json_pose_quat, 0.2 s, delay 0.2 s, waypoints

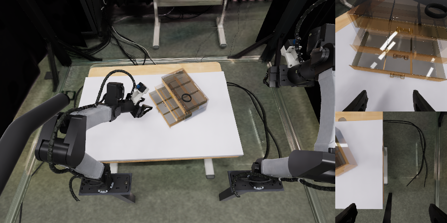R 275 -348 318, 47 2 -88, 1 -100 -2, 93. L 340 145 94, 45 -67 -59, -81 -59 6, 62. Camera -148 36 842, 51 1 -86, -2 -100 -2
{"right": {"position": [0.275, -0.348, 0.318], "rotation": [0.011, -0.970, -0.001, -0.243], "gripper": 0.093}, "left": {"position": [0.340, 0.145, 0.094], "rotation": [0.230, 0.800, -0.391, 0.392], "gripper": 0.062}}

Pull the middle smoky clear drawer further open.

{"left": {"position": [0.346, 0.126, 0.091], "rotation": [0.249, 0.762, -0.426, 0.419], "gripper": 0.061}}
